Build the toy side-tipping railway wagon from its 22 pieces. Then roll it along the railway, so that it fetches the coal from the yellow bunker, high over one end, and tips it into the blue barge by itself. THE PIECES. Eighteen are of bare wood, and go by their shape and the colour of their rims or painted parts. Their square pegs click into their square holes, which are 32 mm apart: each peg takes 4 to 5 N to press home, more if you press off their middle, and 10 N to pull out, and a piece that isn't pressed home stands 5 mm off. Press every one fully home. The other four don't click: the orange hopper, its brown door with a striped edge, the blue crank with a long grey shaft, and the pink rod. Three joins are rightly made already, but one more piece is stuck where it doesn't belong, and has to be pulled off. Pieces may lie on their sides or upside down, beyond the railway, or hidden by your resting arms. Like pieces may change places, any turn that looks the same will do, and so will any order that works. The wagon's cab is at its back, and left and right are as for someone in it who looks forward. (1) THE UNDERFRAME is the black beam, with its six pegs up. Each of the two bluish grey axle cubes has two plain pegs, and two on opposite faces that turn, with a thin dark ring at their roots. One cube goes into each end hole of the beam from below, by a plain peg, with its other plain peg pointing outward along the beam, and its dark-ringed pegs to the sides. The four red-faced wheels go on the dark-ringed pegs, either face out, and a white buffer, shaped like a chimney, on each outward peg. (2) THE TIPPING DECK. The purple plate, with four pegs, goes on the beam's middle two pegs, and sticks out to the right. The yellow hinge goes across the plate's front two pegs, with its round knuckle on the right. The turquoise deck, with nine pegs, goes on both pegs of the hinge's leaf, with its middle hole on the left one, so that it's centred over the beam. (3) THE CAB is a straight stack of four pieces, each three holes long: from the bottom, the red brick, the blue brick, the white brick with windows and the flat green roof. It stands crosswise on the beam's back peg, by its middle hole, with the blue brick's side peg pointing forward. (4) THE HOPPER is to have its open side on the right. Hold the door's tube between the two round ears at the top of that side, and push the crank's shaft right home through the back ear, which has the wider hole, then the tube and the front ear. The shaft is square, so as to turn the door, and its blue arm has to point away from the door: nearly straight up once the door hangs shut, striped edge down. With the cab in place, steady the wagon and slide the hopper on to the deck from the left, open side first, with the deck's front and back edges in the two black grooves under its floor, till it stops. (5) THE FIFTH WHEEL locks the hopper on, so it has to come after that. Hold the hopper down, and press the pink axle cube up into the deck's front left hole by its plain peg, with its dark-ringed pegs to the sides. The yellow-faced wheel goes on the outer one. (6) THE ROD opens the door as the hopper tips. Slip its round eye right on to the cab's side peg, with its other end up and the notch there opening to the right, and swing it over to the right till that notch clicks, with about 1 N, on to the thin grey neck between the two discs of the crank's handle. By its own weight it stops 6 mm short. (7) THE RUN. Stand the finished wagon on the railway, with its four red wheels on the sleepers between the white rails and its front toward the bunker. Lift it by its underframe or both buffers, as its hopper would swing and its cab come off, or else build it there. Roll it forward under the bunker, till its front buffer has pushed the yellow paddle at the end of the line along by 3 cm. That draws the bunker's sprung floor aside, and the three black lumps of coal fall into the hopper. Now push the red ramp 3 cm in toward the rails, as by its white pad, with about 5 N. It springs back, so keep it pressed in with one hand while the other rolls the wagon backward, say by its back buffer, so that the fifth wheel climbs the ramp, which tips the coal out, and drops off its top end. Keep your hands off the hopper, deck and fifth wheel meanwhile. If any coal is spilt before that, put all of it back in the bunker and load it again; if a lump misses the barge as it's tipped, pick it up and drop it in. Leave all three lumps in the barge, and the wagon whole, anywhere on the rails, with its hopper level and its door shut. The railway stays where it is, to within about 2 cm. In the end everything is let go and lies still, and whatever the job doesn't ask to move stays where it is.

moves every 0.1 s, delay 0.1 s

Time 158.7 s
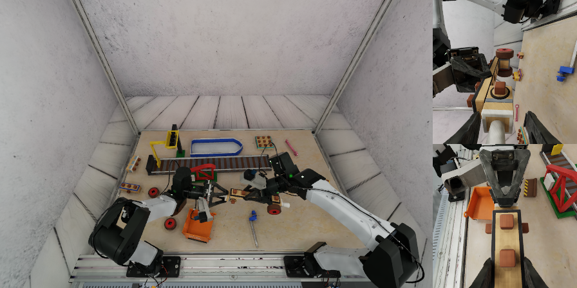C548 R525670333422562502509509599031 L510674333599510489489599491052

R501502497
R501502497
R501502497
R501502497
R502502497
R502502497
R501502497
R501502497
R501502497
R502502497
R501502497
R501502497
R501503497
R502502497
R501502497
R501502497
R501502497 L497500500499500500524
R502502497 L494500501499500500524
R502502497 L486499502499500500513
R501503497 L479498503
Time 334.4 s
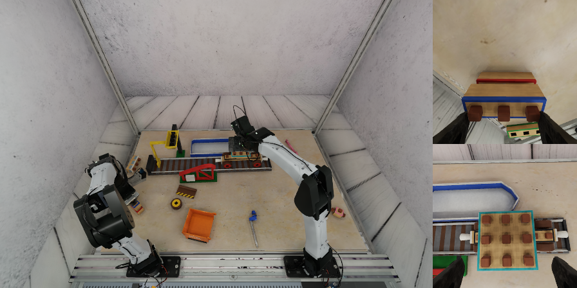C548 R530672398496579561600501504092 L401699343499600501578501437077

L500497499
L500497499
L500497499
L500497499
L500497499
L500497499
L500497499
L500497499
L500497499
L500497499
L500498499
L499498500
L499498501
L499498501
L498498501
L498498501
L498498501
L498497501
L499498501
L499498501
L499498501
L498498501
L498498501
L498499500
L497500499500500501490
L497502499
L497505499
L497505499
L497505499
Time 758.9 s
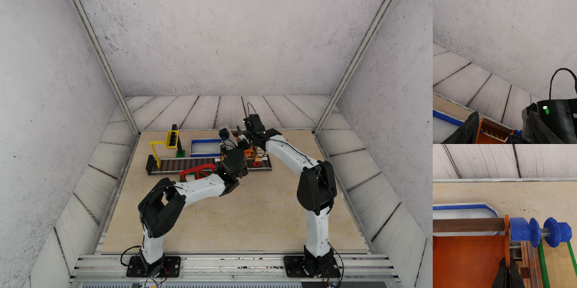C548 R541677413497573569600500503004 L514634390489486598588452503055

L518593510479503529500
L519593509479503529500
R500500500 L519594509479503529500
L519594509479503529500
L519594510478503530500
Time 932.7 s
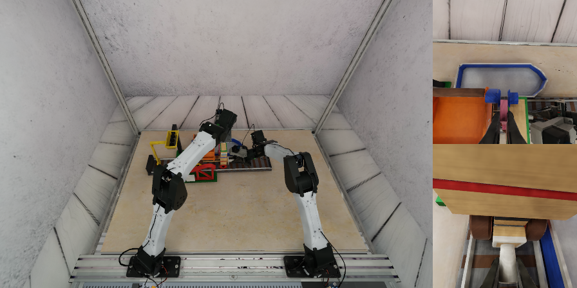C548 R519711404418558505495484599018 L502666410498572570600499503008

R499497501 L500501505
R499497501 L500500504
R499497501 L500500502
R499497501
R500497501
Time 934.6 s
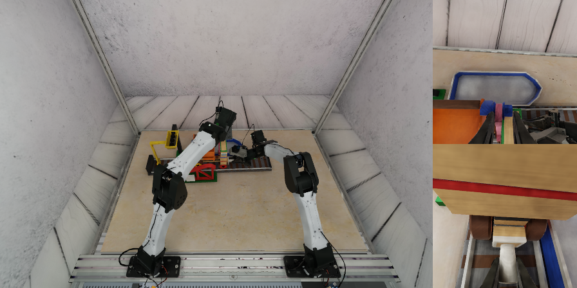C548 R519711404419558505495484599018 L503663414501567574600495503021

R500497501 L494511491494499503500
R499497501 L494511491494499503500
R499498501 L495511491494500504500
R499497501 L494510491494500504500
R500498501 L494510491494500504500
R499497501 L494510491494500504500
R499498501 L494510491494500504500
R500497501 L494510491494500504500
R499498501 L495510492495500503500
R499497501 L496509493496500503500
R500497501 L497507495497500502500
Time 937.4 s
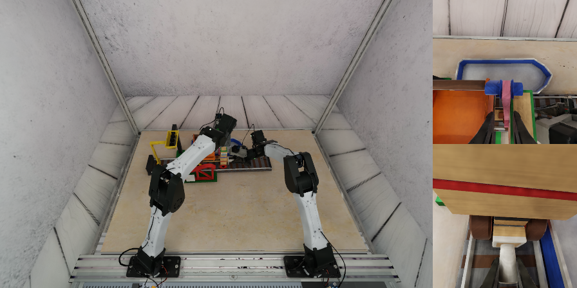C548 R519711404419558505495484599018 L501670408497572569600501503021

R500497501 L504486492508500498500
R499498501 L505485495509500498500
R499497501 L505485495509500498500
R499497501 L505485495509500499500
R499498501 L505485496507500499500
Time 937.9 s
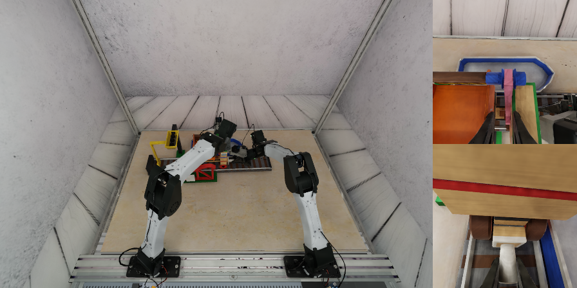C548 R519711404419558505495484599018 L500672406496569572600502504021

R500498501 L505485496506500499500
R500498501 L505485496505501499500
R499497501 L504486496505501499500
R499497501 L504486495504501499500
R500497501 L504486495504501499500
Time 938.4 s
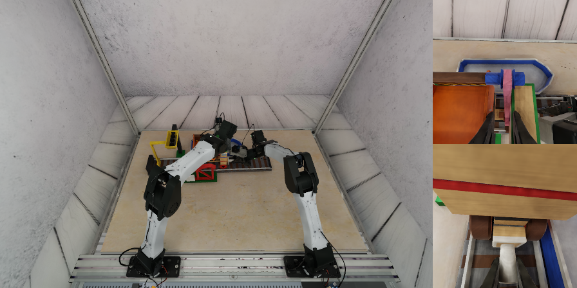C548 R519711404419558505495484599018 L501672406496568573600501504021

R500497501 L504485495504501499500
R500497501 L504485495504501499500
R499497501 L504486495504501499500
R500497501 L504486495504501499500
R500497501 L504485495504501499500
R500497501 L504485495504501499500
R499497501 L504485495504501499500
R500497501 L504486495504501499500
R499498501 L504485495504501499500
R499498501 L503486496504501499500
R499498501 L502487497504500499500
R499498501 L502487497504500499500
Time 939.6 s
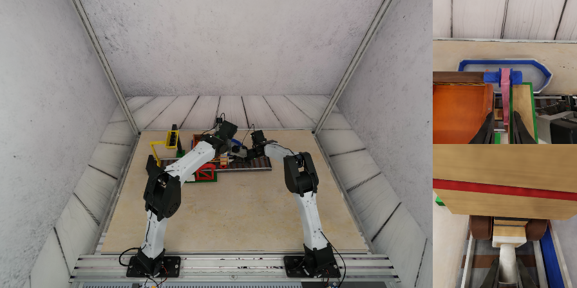C548 R519711404419558505495484599018 L501672405496567574600501504021

R500498501 L502488497503500499500
R499498501 L502488497503500499500
R500498501 L502488497503501499500
R500498501 L502488497503501499500
R500498501 L502488497503501499500
R500498501 L502488497503501499500
R499497501 L502488497503500499500
R499498501 L503489497503500499500
R500498501 L502492498
R499498501 L501496499
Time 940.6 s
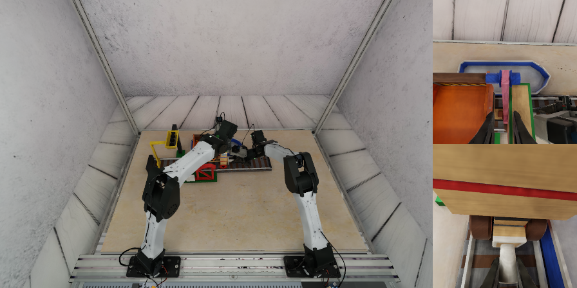C548 R519711404419558505495484599018 L501669405497566575600501504021

R500498501 L501498499
R499498501 L500498499
R500498501 L500498499501500500495
R499498501 L501497499501500500495
R500498501 L501496500501500500494
R500498501 L501496500501500500494
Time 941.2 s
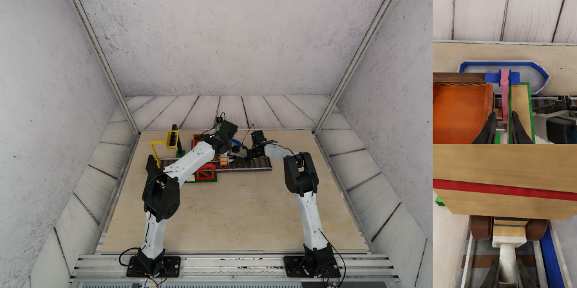C548 R519711404419558505495484599018 L501669405497566575600501504016

R499497501 L501496500501500500494
R499498501 L501496500501500500495
R499498501 L501496500501500500495
R500498501 L501496500501500500495
R500498501 L501496500501500499495
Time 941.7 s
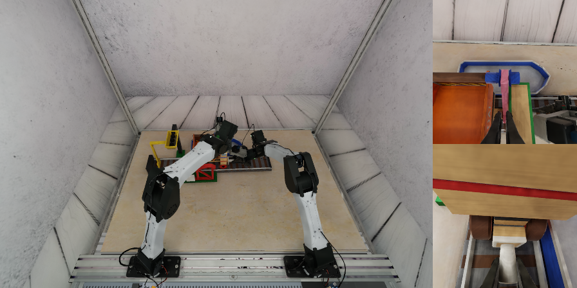C548 R519711404419558505495484599018 L501669405497566575600501504003

R499498501 L501496500
R499498501 L500496500
R499498501 L500496500
R499498501 L500497500
R499498501 L500497500501500499507
R499498501 L500498500
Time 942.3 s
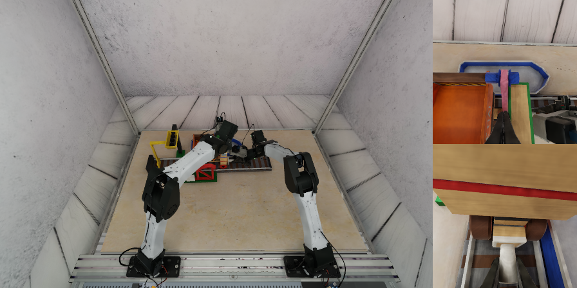C548 R519711404419558505495484599018 L502669405497566575600501504000

R500498501
R500498501
R500498501
R499498501
R499498501
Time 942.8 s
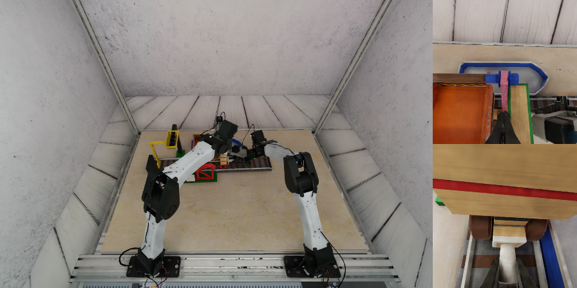C548 R519711404419558505495484599018 L502668405497565576600500504000

R500498501
R499498501 L500502500
R499498501 L500502500
R500498501
R500498501
R500498501
R499498501
R500502500500500500500 L500503504
R501505499499501499500 L499504508
R501505499 L498505511
R501505499 L498506514500500501500
R501505499 L500506516
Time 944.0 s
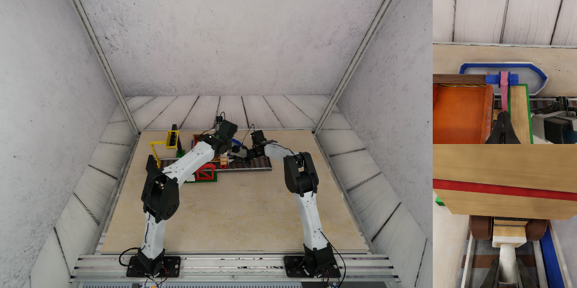C548 R519711404419558505495484599018 L502668405497565576600500504000

R501505499 L499508519
R501505499 L498512516
R501505499 L497514515
R501505499 L498514515498499501500
R501505499 L499513516
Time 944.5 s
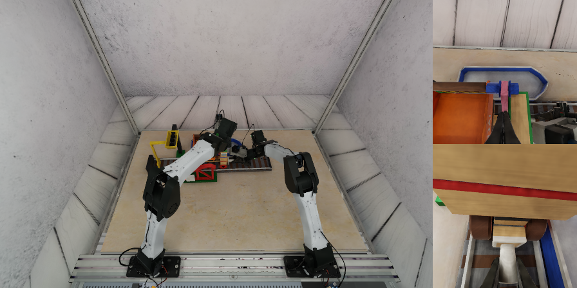C548 R519711404419558505495484599018 L501667408497564577600500504000

R501505499 L498513516
R501504499 L497514513
R501504499 L497513512
R501504499 L498513511
R501504499 L499513510
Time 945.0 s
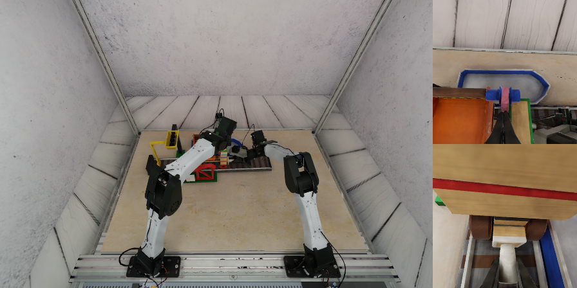C548 R519711404419558506495484599018 L501667410496563578600500505000

R501504499 L499513509
R501504499 L499513509
R501504499 L499513509
R501504499 L499513509
R501504499 L498513508
R501504499 L498514508
R501504499 L498514508
R501504499 L498514508
R501504499 L498514508
R501504499 L498514508
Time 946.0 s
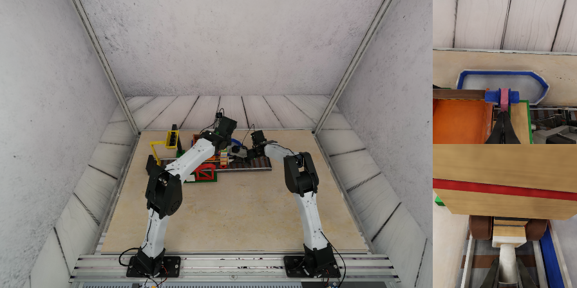C548 R519711404419558506496484599018 L501667411496563578600500504000

R501504499 L499513507
R501504499 L499509504
R501503499 L499507501
R501503499 L499507501
R501503499 L499507501
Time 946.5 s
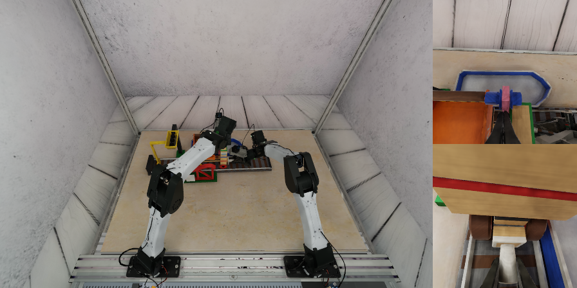C548 R519711404419558506496484599018 L501669412496564577600500505000

R501503499 L499506501
R501503499 L499506501
R501503499 L499506500
R501503499 L500506500
R501503499 L499507501
R501503499 L499507501
R501503499 L499507500
R501503499 L499507500
R500500500 L500500493
R499497500501500501500 L501495488
R499495501 L501493485
R499495501 L502489482499500500500
R499495501 L500486481
R499496501 L501484480
R499496501 L501483481
R499496501 L500484482
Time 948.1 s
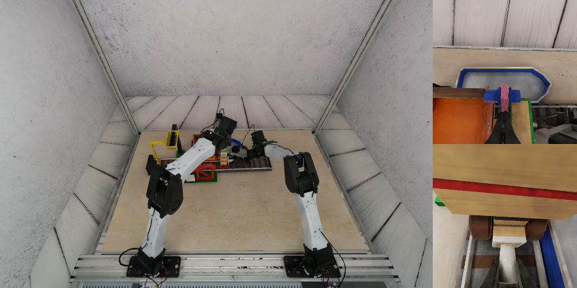C548 R519711404418558506496484599018 L501668410496565576600501504000

R499496501 L499484483
R499496501 L498484483502499500500
R499496501 L498483482
R499496501 L499484484
R499496501 L499485487
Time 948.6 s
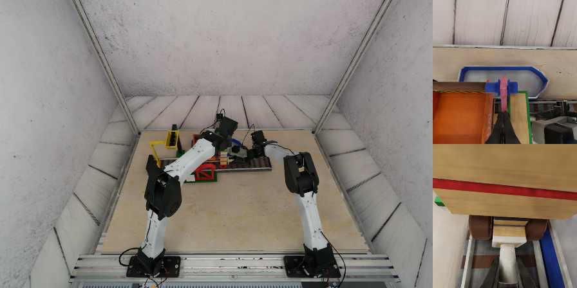C548 R519711404419558506496484599018 L502666407497565576600501503000

R499496501 L498487489
R499496501 L498489490
R500496501 L498488490
R500496501 L498488490
R500497501 L498488490
R500497501 L498488490
R500496501 L498488490
R500497501 L498489491
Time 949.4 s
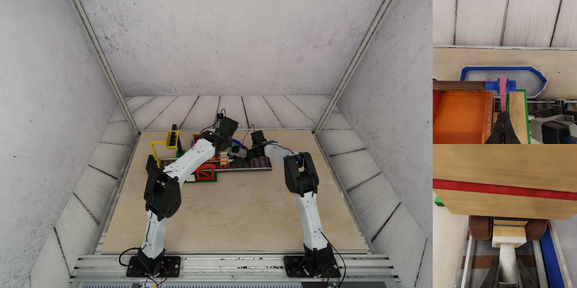C548 R519711404419558506496484599018 L502665406497565576600501503000

R500496501 L499493494
R500497501 L498498496
R500497501 L499501497
R500497501 L499501497
R500497501 L499500497
R500496501 L499500497
R500497501 L499500497
R500497501 L499500497
R500497501 L499500497
R500497501 L500499497
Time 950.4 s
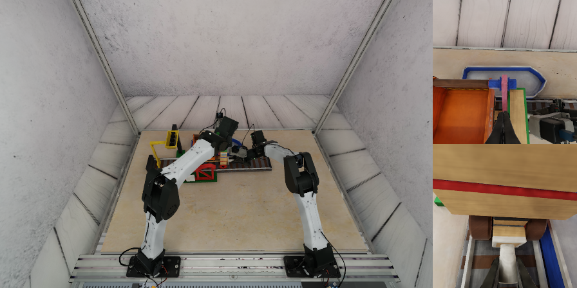C548 R519711404419558506496484599018 L502663405496564577600501504000

R500497501 L500498498
R500497501 L500498499
R500497501
R500497501
R500497501
R500497501
R496501500500500500500 L499490498502500499500
R492505499498500499500 L497481496504500498500
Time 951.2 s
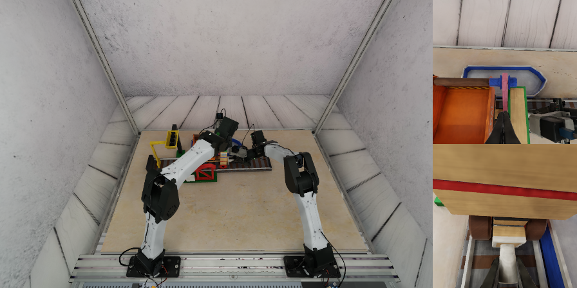C548 R519711404419558506496484599018 L501663404496564577600501504000

R485505499 L493463491509500495500
R477504498 L490448488514501493500
R469504498 L487452485517501492500
R464504499 L487460486520501492500
R461505499 L486492485518500494500
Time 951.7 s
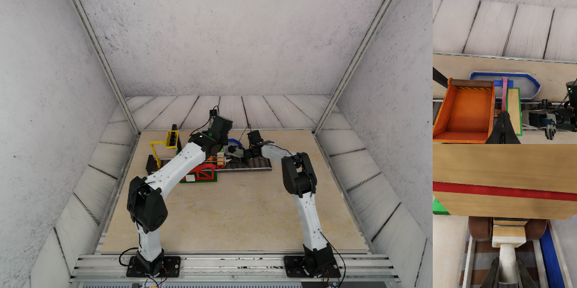C548 R514711404420560507497485599018 L496650398500555584600494505000

R459505499 L487516486517501496500
R458506499499499503500 L484534482516501497500
R459506499499499503500 L481536478518501497500
R459506499499499503500 L476530472520500495500
R459506499499498503500 L473523468522500494500
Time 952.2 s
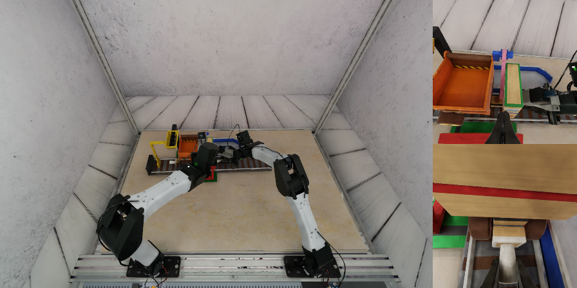C548 R502711403421561507498485599018 L485666384499545589600494504000

R458505499499498503500 L472524468520500494500
R457505498500498503500 L473528470518500495500
R460504497500498503500 L480539476513500499500
R464504497500498503500 L484548481508500501500
R468503497500497503500 L488549488504501503500
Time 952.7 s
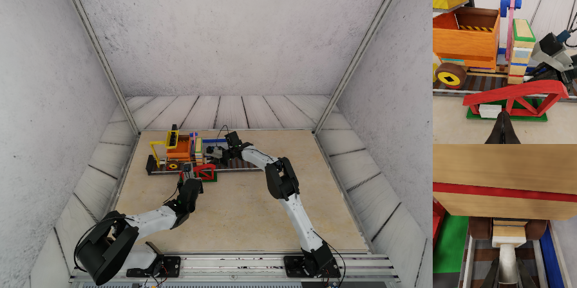C548 R488711403421561507497484599018 L470688367498535594600494505000

R470503497500497504500 L489549493502501505500
R475503497500497503500 L492534503503501503500
R479503496500497503500 L495521512504501501500
R484503497500497503500 L499504520506501498500
R486503497500497504500 L502497521506502497500
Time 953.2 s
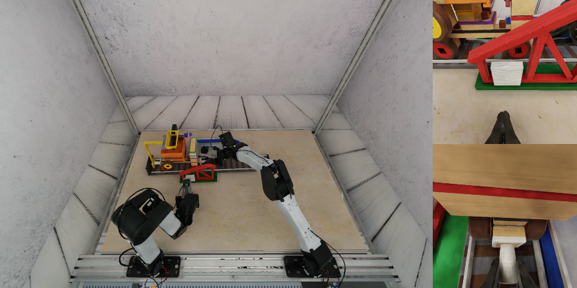C548 R482711403421561507497485599018 L464710363494539592600503506000

R488503497500497504500 L506495517505503497500
R488503497500497504500 L507495513504503498500
R488503497500497504500 L507498509503503499500
R488503497500497504500 L505500507501503500500
R488503497500497504500 L505501506
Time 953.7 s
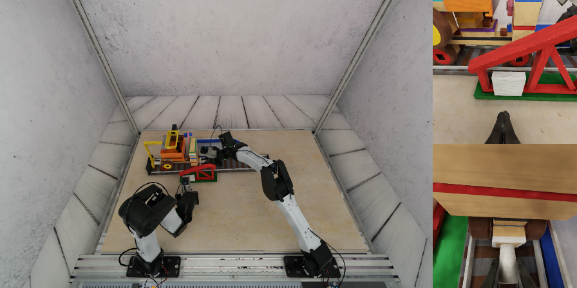C548 R482711403421561507497485599018 L464709366494535593600500506000

R488503497500497504500 L504501506
R488503497500497504500 L504501506
R490503497501498503500 L504501506
R494502497 L504501506
R494502497 L504501506
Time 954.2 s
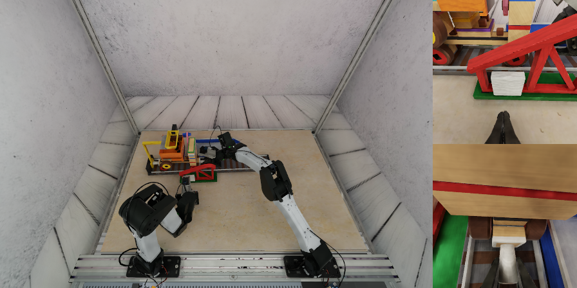C548 R480711403420559506497485599018 L464709366495535593600500505000

R494502497 L503501505
R494502497 L503502504
R494502497 L502502504
R494502497 L502502504
R495502497 L502502504
R495502497 L502502504
R495502497 L502502504
R495502497 L502501504
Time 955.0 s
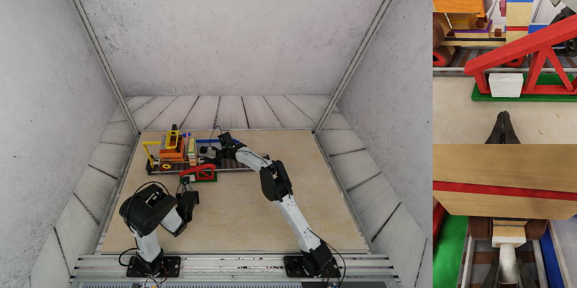C548 R480711403419559506497485599018 L465709367496535593600500504000

R495502497 L502500502
R495502497
R495502497
R495502497
R495502497
R502504500500499499500 L499500506
R510506503499500498500 L499500512501500500500
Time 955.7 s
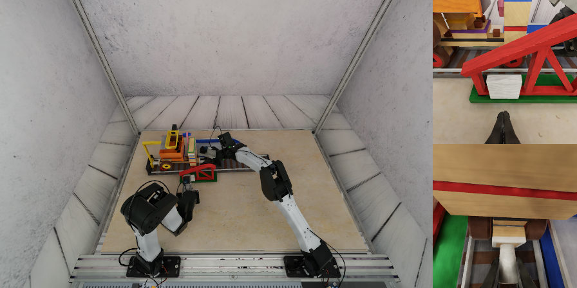C548 R480711403419559506497485599018 L465709368497535594600500504000

R514506502 L498499516
R519506502 L499500516
R525506502 L500497515501500499500
R530506502498500497500 L501495516
R532505500498500496500 L501495515502500499500
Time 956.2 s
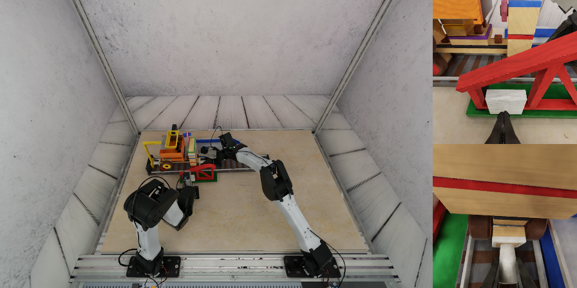C548 R481712403418557506496485599018 L465708374496534594600499505000

R533505500498500495500 L500496515
R531505500498501494500 L500494517502500499500
R528505499498501494500 L500493517
R524505499498501494500 L500493514503500499500
R523505499498501494500 L500492513503499499500
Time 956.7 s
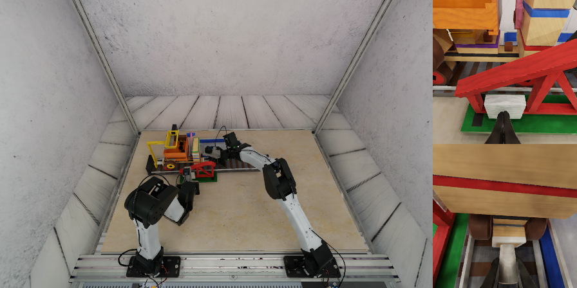C548 R486712403417556505496485599018 L465708379496533594600499504000

R521505499498501494500 L500491513504499499500
R522505499498501494500 L500490514504499498500
R522505499498501494500 L500490515504499498500
R522505499498501494500 L500489516504500498500
R521505499498502494500 L500489513504500498500
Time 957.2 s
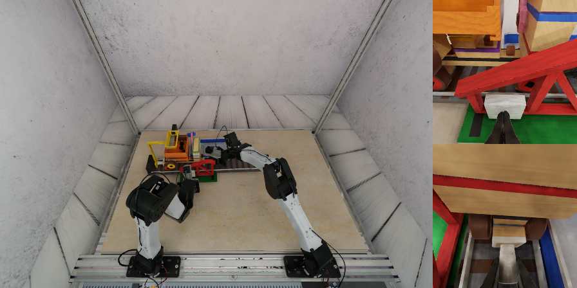C548 R486712403417556505495485599018 L464708381496533594600499505000

R521505499498502494500 L500489510504500498500
R520505499498502494500 L500489508504499498500
R519505499498501494500 L500489508504499498500
R518505499498501494500 L500489508504499498500
R518505499498501494500 L500489508504499498500
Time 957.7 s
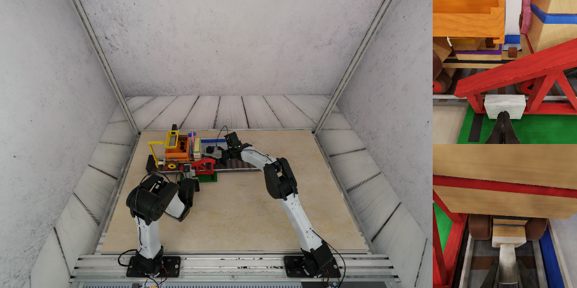C548 R487712403417556505495485599018 L464708383496533594600499504000

R518505499498501494500 L500489508504499498500
R518505499498501494500 L500489508504499498500
R518505499498501494500 L500489507504499498500
R517505498497502494500 L500489507504499498500
R515505498497502495500 L501489507504499498500
R510505498498502496500 L501489507504499498500
R506505498498501497500 L500489507504499498500
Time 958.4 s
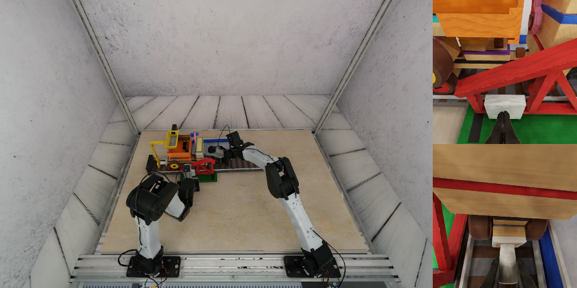C548 R490711403419558505495485599018 L464708383496533594600499504000

R505506498498501497500 L500489507504499498500
R505506498498501497500 L500489507504499498500
R505505498498501497500 L501489507504499498500
R505505498498501497500 L500489507504499498500
R505505498497501497500 L500489507504499498500
R505506498497502497500 L500489507504499498500
R505505498497502497500 L501489507504499498500
R505505498497502497500 L500489507504499498500
R505505498497502497500 L500489507504499498500
R505505498497501497500 L500489507504499498500
R505505498497501497500 L501489507504499498500
R505505498498501497500 L500489507504499498500
R504505498498501497500 L500489507504499498500
R504505498498501497500 L501489507504499498500
R503505498498502498500 L500489507504499498500
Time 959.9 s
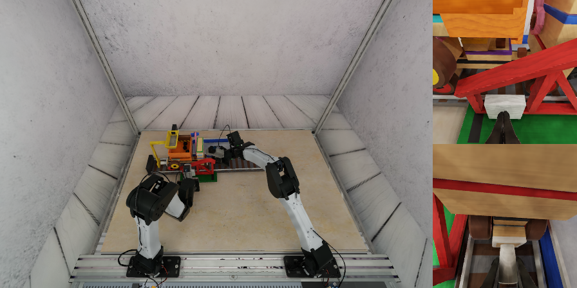C548 R491711403419558505495485599018 L464708383496533594600499504000

R503505498498502498500 L500489507504499498500
R503505498498501498500 L500489507504499498500
R502505498498501498500 L501489507504499498500
R502505498497501498500 L501489507504499498500
R505505498498501498500 L500489507504499498500
R507505499499500498500 L500489507504499498500
R512505499 L501489507504499498500
R516506499 L500489507504499498500
